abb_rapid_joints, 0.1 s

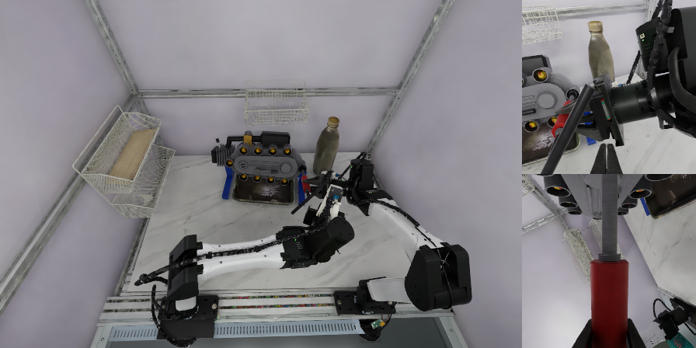R joints 7 79 56 -7 -59 86, 337 -115 267, 33 91 -26, -45 -9 -89, 24. L joints -79 103 92 -11 -56 -16, 226 -150 331, 91 -35 -22, -37 -93 -4, 0. Camera -118 58 881, 64 -1 -77, -2 -100 0
T_ROB_R: MoveAbsJ [7.2,78.9,55.6,-7.2,-59.3,86.3], vmax, fine, tool0;
T_ROB_R: g_MoveTo 24.0;
T_ROB_L: MoveAbsJ [-79.2,103.4,92.2,-11.0,-56.2,-15.6], vmax, fine, tool0;
T_ROB_L: g_MoveTo 0.0;

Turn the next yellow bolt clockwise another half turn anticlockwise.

T_ROB_R: MoveAbsJ [7.7,72.8,50.7,-5.9,-59.2,86.2], vmax, fine, tool0;
T_ROB_R: g_MoveTo 0.0;
T_ROB_L: MoveAbsJ [-83.3,93.9,85.0,-15.6,-61.0,-19.4], vmax, fine, tool0;
